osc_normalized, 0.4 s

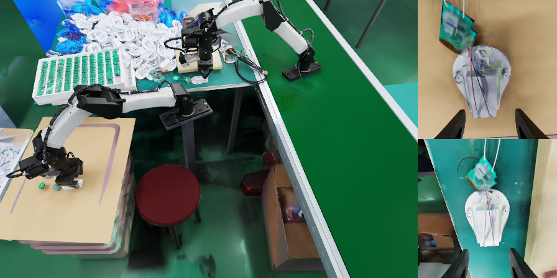R 165 139 44, 1 2 -100, 91 -41 0, 46. L -17 804 -118, 1 -5 -100, 89 -45 3, 56. Camera -664 572 818, 51 -29 -81, -47 -88 2

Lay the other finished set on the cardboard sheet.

[-0.001, 0.004, 0.045, 0.013, -0.015, -0.003, 0.00, -0.002, 0.017, 0.088, 0.014, 0.001, -0.003, -0.20]
